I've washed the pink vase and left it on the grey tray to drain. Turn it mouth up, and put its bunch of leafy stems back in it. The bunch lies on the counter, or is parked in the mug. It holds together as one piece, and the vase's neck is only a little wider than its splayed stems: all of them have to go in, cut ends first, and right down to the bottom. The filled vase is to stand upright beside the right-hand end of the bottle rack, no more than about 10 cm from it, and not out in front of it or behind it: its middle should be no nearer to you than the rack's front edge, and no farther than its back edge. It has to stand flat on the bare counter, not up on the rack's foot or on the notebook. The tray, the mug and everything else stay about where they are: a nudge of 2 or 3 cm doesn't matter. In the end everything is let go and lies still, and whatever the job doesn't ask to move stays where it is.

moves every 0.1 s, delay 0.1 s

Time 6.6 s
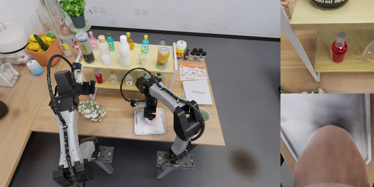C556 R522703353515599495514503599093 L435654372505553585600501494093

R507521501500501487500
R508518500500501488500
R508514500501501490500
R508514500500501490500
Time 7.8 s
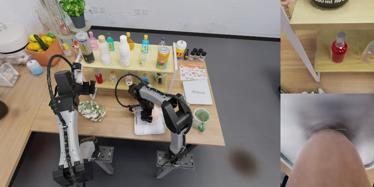C556 R523712354535594493515502599093 L435654372505553585600501494093

R506503499500500496500
R506503498500500497500
R505503498
R503503499
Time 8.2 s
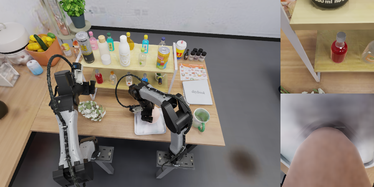C556 R524713354537593494515501599093 L435654372505553585600501494093

R500501500
hold
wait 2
R500500500499500500492
R500500500499500500492
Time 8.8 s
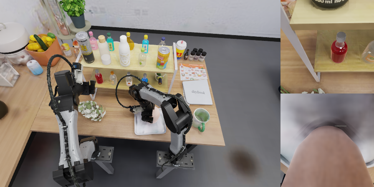C556 R524713354538592494515501599091 L435654372505553585600501494093

R500500500500500500484
R500499500500500500484
R500499500500500500484
R500499500500500500492
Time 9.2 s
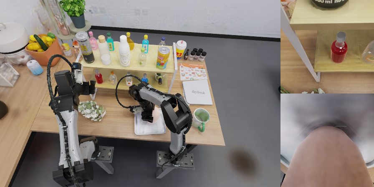C556 R524713354538592494515501599086 L435654372505553585600501494093

R500499500500500500492
R499486500501500508492
R498472500502500515490
R497472500503500522490
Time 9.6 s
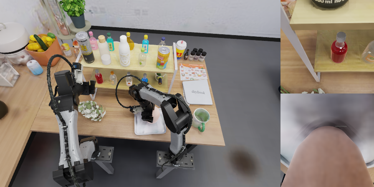C556 R524713354536593493515502599086 L435654372505553585600501494093

R497473500505499527490
R496482499505498528490
R494490499504497529490
R490492502505497530490
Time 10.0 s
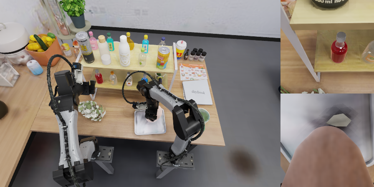C556 R526708353515599495517503599086 L435654372505553585600501494093

R487491504506497531490
R485488506508497532490
R484487506509497533490
R483487507510497533490
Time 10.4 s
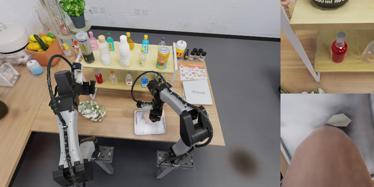C556 R527709352491599495518507598086 L435654372505553585600501494093

R482486508510497534490
R481485509511496534490
R481483509512496534490
R481482509514496535490
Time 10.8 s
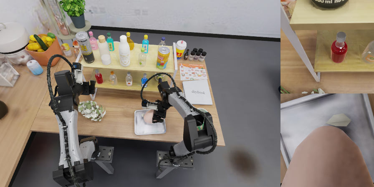C556 R527710351466594497518509598086 L435654372505553585600501494093

R481480510515496535490
R482480510515497535490
R482479511516497535490
R482480510516497536490
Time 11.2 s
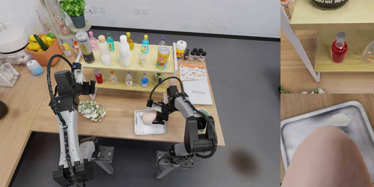C556 R526712351444583501518510598086 L435654372505553585600501494093

R483480509517497536490
R484481507517497536490
R485484506517497536490
R486489505516498535490
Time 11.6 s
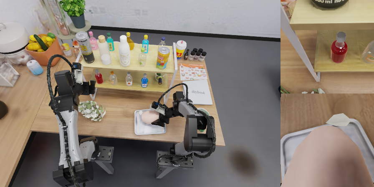C556 R525713350425565507517509598086 L435654372505553585600501494093

R488492504516498533490
R490493507515498525490
R492491510514498519490
R493486511514499514490
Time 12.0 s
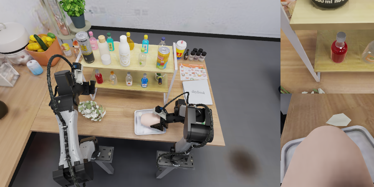C556 R523719348413549509515509598086 L435654372505553585600501494093

R495487510511500511490
R496489507509500509490
R497489507507500508490
R498492506506500506490
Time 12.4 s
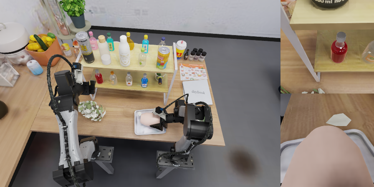C556 R523720349411545511514504599086 L435654372505553585600501494093

R500494505505501503490
R501497504505501501490
R502499504504501499490
R502499504504501499490
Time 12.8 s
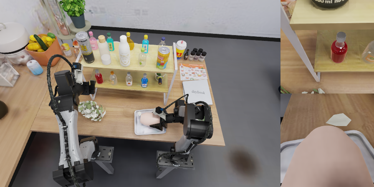C556 R522720350411544511514504599086 L435654372505553585600501494093

R502499504504501499490
R502499504504501499490
R502499504504500499490
R502499504504500499490
R502499504504500499490
R502499504504501499490
R502499503503501499490
R502499503
R502499503
R501499502
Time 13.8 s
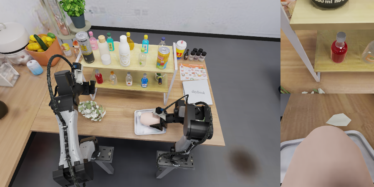C556 R523720350411544512514502599086 L435654372505553585600501494093

R501499502
hold
hold
hold
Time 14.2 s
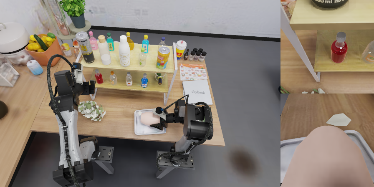C556 R523720350412545513515501599086 L435654372505553585600501494093

hold
R500499500500500500514
R500499500500500500508
R499499500500500501506
R498498499
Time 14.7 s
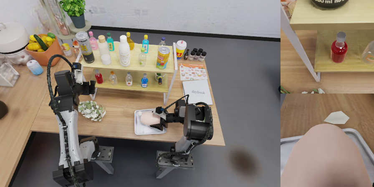C556 R523720351412546514515500599092 L435654372505553585600501494093

R498498499
R498498499
R498499499498499494500
R498499499497499487500
R499500499496500480500
R500502499495500476500
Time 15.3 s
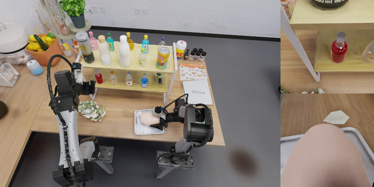C556 R523719351415551513514499599092 L435654372505553585600501494093

R503506499493502474500
R505508498491503473500
R507509498492504472500
R507508498492504471500
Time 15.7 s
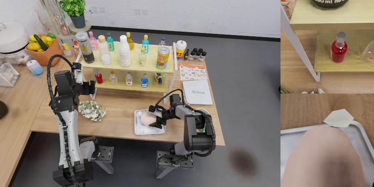C556 R522719351427567511512498599092 L435654372505553585600501494093

R508507498493504471500
R509506499493504471500
R511505500494504471500
R511505500495504470500
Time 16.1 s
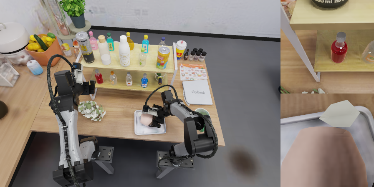C556 R521719351449586506512500599092 L435654372505553585600501494093

R511506499494503470500
R512508499494503470500
R513507499494504470500
R513506499495504470500
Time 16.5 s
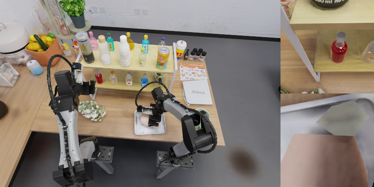C556 R521719351473596503512501599092 L435654372505553585600501494093

R513504499496503469500
R513503499496503469500
R513503500496503469500
R513502499496503469500
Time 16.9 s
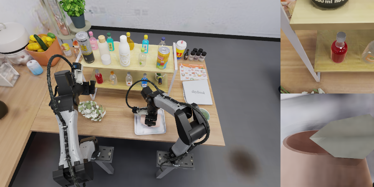C556 R521720351499600498513502599092 L435654372505553585600501494093

R513501499496502470500
R513500499497501470500
R514499499498501477500
R514498498499501484500
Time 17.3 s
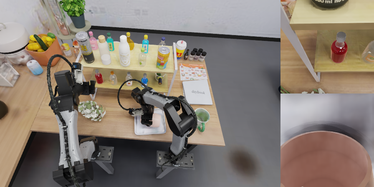C556 R521721351523597494514502599092 L435654372505553585600501494093

R513498498500501489500
R511498499500500492500
R509499500499499493500
R508499500499498494500
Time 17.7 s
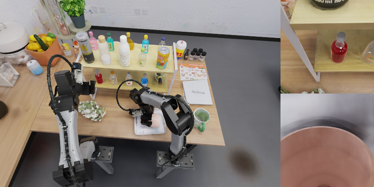C556 R522721351529595494517501599092 L435654372505553585600501494093

R507499500499498494500
R505500499499498496500
R503500500
hold
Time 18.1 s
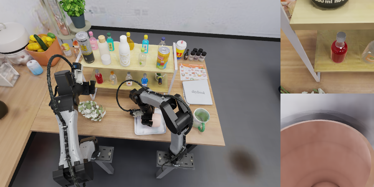C556 R524720351534594493516501599092 L435654372505553585600501494093

hold
hold
hold
R499500500500500501492
R499500500500500501492
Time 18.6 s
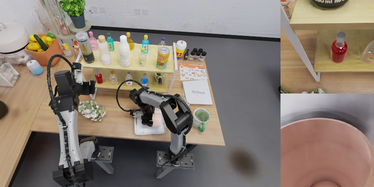C556 R524720351535593493515501599091 L435654372505553585600501494093

R499501500500500501484
R498501501501500501484
R498501501501500501484
R498501501501500501492
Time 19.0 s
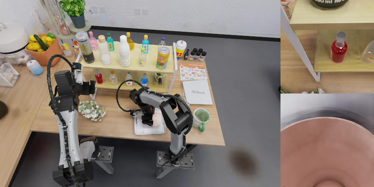C556 R524720351535593493515502599083 L435654372505553585600501494093

R498501501501500501492
R502481502503501506492
R505460504506502512490
R516459508511506516490
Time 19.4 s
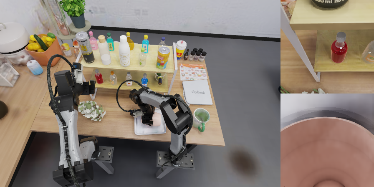C556 R524719351534594494515501599083 L435654372505553585600501494093

R527463510515509518490
R535477507516510517490
R535490505515509515490
R529493508518509516490
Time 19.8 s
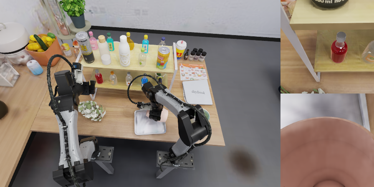C556 R534710354518598506526490596083 L435654372505553585600501494093

R524491513521509517490
R521489515524509517490
R519488517525509516490
R517488519526509516490
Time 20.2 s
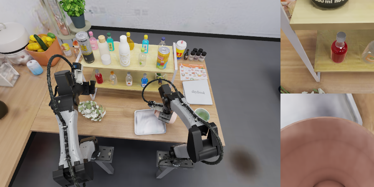C556 R545709354507598519541479589083 L435654372505553585600501494093

R516487521527509515490
R515486523528509515490
R514483525529509515490
R513480528531509514490
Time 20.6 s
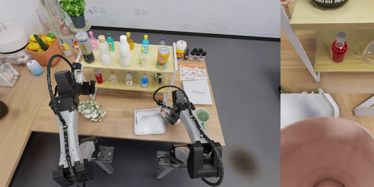C556 R553710354501594534553471579083 L435654372505553585600501494093

R512477530532508514490
R512474533533508513490
R513471535534508513490
R513468538535508513490
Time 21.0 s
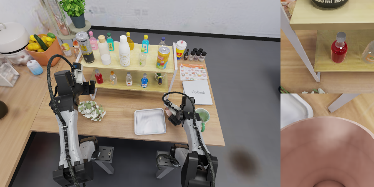C556 R560711357497584554568463563083 L435654372505553585600501494093

R513464540536509513490
R514460544537509513490
R514457547538509514490
R515455550538509514490
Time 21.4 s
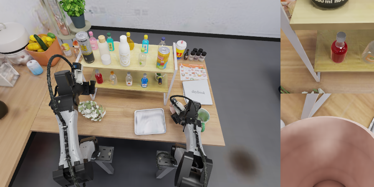C556 R565710362496572570580461545083 L435654372505553585600501494093

R515454551537509515490
R513454551536509515490
R512452552536509515490
R510453551536509515490
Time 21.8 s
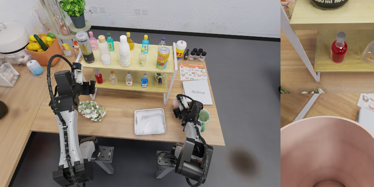C556 R569711371497560580590466529083 L435654372505553585600501494093

R508453550535509515490
R505455548535509516490
R502455547535509516490
R501459545534510516490
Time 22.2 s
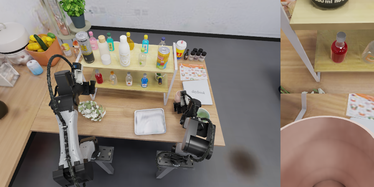C556 R571713383498547588598482512083 L435654372505553585600501494093

R502460543534510516490
R503465534531508511490
R505468526528506506490
R505470518523504502490
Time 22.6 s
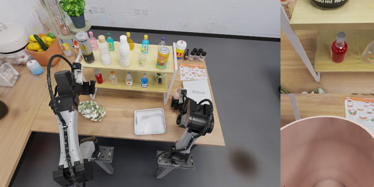C556 R570717391500537593600495502083 L435654372505553585600501494093

R504476512517503501490
R502481508512502500490
R501483506509501500490
R501486504507501500490
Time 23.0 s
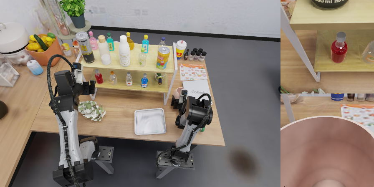C556 R571718394502529596600498498083 L435654372505553585600501494093

R501490503505501500490
R500491503504501500490
R500494503503500501490
R500496502502500501490
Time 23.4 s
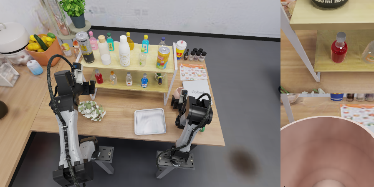C556 R571718394502529596600499498083 L435654372505553585600501494093

R500496502
R500499501500500501490
R500502501
R500502500
R500502500
hold
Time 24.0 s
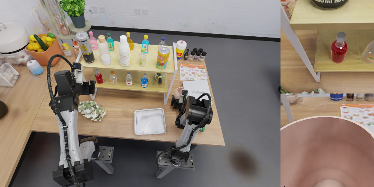C556 R571718394503529596600499498083 L435654372505553585600501494093

hold
hold
hold
hold
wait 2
